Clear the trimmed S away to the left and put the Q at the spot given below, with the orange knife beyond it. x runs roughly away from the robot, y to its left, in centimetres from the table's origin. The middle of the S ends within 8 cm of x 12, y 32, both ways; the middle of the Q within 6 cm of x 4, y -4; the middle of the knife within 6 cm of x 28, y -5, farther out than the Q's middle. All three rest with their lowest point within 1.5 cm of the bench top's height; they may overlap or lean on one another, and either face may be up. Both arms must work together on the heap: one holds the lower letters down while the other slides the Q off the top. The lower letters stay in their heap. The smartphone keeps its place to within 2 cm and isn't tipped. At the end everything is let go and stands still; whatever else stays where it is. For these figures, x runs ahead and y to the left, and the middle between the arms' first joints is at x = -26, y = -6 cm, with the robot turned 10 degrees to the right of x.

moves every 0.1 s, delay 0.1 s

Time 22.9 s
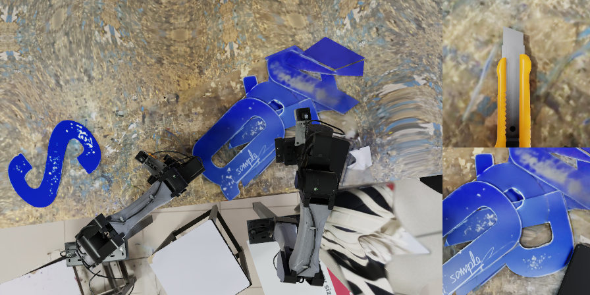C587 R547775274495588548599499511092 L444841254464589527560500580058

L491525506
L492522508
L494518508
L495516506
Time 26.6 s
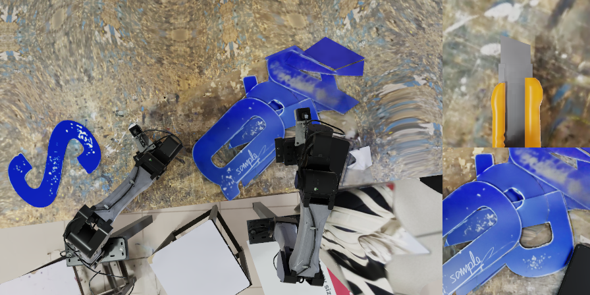C587 R547775274495588548599499511092 L433844272472590533586508551028

L510487549505538492490
L511486550505539492490
L513486553506539492490
L515487555506540492490
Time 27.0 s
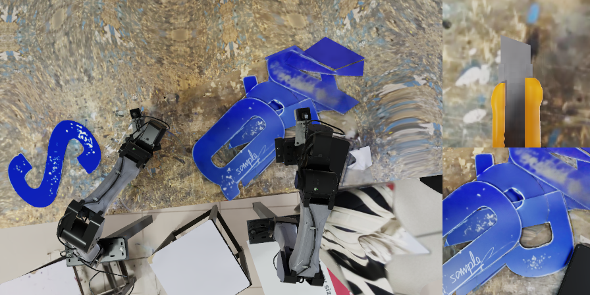C587 R547775274495588548599499511092 L429845283484592536597509521028

L518487558507540491490
L518487558507541491490
L517486557507541491490
L517484557507541491490
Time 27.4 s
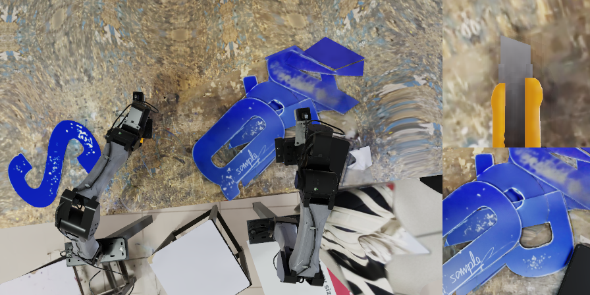C587 R547775274495588548599499511092 L427846296498593536599506489028

L516484555507541491490
L515486549506540492490
L514489543504540493490
L513496538503531493490
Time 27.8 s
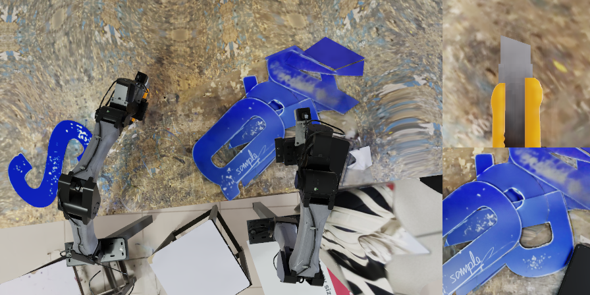C587 R547775274495588548599499511092 L426846313513592536590504457028

L512502534503523493490
L512509523502515493490
L513513516502510493490
L514508511503507493490
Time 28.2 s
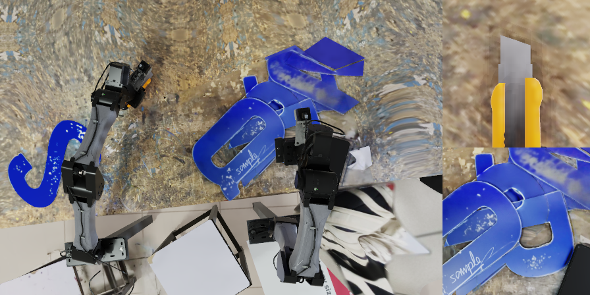C587 R547775274495588548599499511092 L424851323520593532581502441028

L514505509504505493490
L514504508503504494490
L514504508503504493490
L514504507503504493490
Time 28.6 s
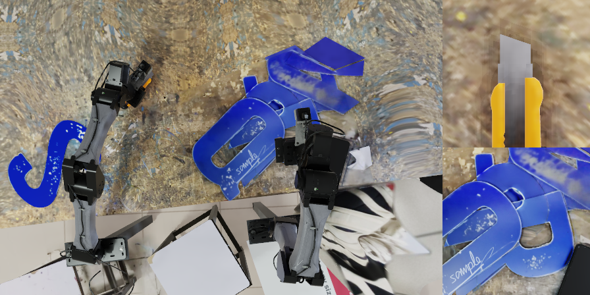C587 R547775274495588548599499511092 L425851324521593531579502439028

L513504507503504494490
L513502507503503494529
L513500507503503494529
L513497506503503494521
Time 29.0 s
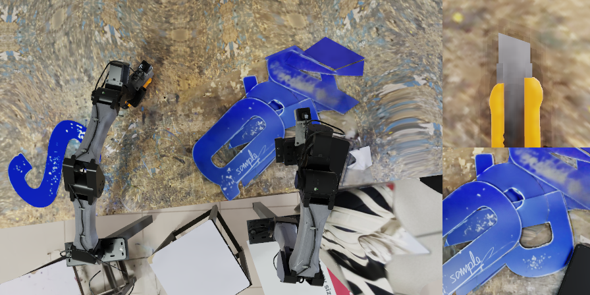C587 R547775274495588548599499511092 L425852324522592531579502439044

L513496505503503494500
L513496505503503494500
L512496505503503495500
L512496506503503495500
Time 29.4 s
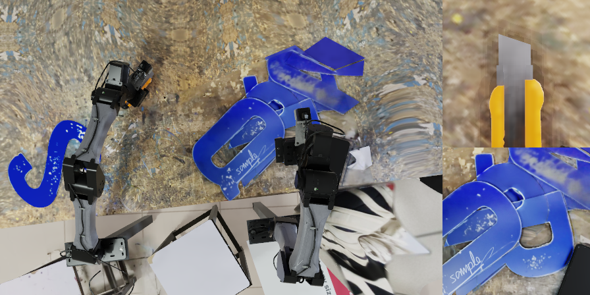C587 R547775274495588548599499511092 L425853324523592531579501439055

L512496506503503495500
L510496506503502495500
L507496506503501497500
L504496504502501498500
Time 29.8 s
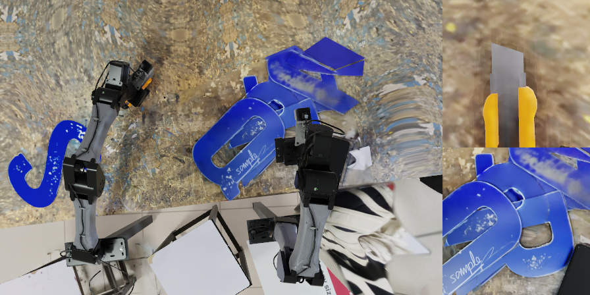C587 R547775274495588548599499511092 L426853325526591532578499437055

L502496503
L501496502
L500497502
L500497502
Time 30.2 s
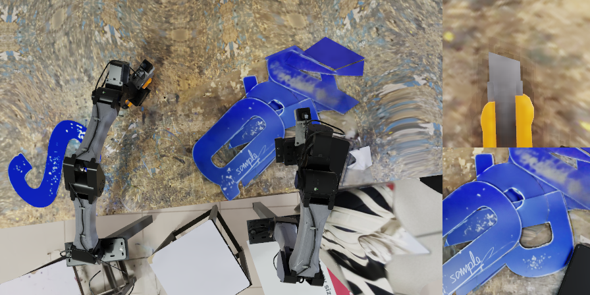C587 R547775274495588548599499511092 L427853325528591532578499437055

L500497502
L500497501
L499498500
hold
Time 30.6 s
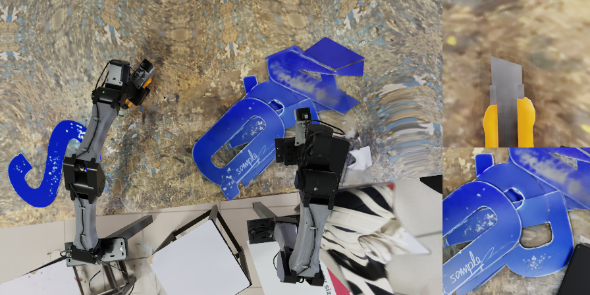C587 R547775274495588548599499511092 L427852326528590533577499437055

hold
L499493499
L498487498
L499472495500502501500
L499460490499504501500
L510456475496514503531
L520455461495523505531
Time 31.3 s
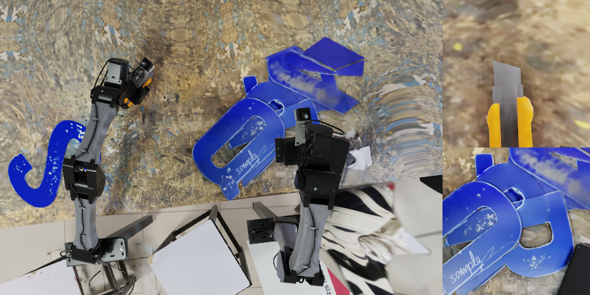C587 R547775274495588548599499511092 L428848326528591532576500435062

L531463447493531507517
L539468438493535507500
L541472436494536508500
L539475437496536508500
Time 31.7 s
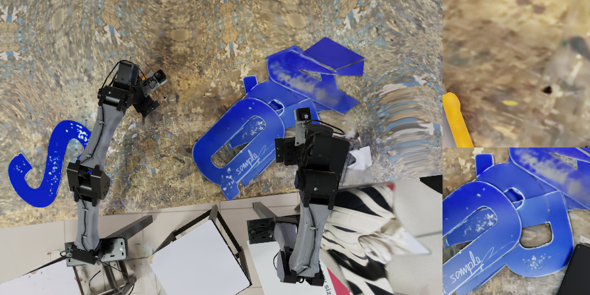C587 R547775274495588548599499511092 L437843315529594519555500416085

R501506499499500500500 L534480437496536508500
R501512499498500500500 L530487435495535510500
R503528497494500500500 L528491436496535511500
R505539496493500499500 L526492436497535512500
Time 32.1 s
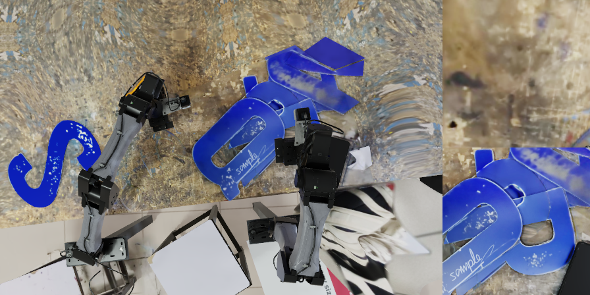C587 R547778273495589545599500511092 L453841299527596506520501402085

R508553495491500498500 L525491438499535513500
R510561495491499497500 L524489440500534513500
R512566496490499497500 L522489441502534513500
R513568498490499497500 L520489442502534514500
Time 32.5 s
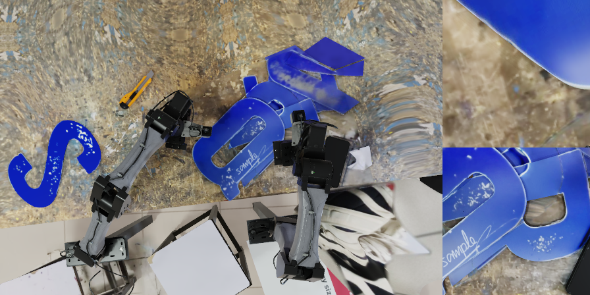C587 R548798270494595530599503511092 L467843283519598498484501401085

R513567500490499496460 L518490443503533514500
R514570501489498496460 L517489446504532513500
R513567502489498496460 L512490452504529512500
R513562501490499496460 L508490457504526512500
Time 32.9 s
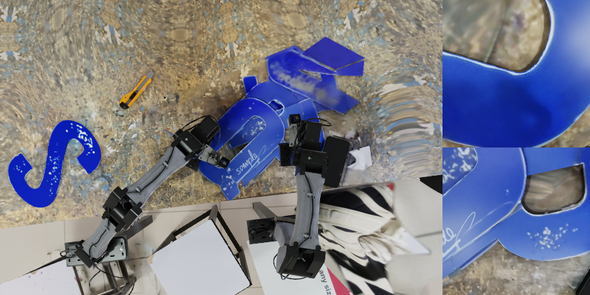C587 R550820267494599515599504511049 L480844267510599497450502413085

R511549502493499495460 L501490464503521511500
R510541502494499496476 L497491470503517510500
R509529501496499496494 L493491478502511509500
R507523500497499497500 L490491482501506508500
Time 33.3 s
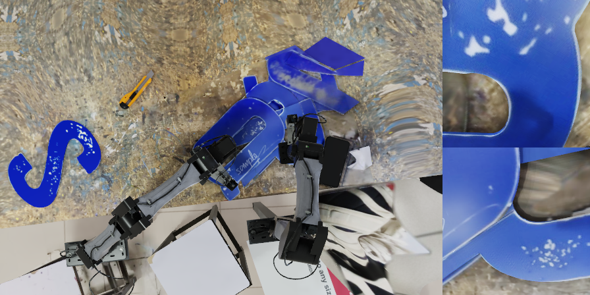C587 R552835267496600507599503512000 L487844257505600500432503427085

R506514497498499497500 L486491488500502507500
R505510496498500498500 L484491491500501507500
R505508495497500498500 L483491493500500507500
R504507493496500498500 L483491493500500506500
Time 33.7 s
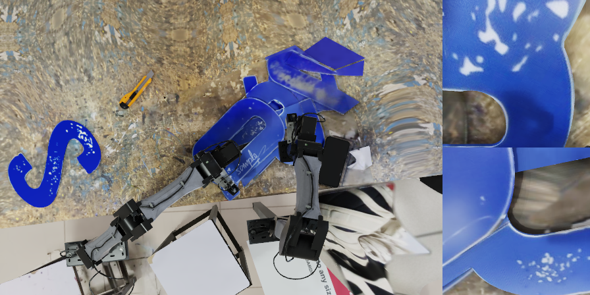C587 R552838269497600508599502512000 L489845255504600501429503430085

R504507492496500498500 L483491492499500506500
R504507492496500499500 L484491492499500506500
R503506493496500499500 L485491492499500505500
R502504495497499499500 L489490494500500504500
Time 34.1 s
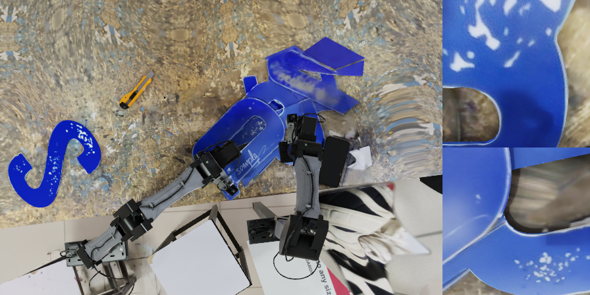C587 R553839268498600507599501512000 L487845254501600500429501430085

R500502497 L493491496
R500501497 L498494498
R499500498
L500502500
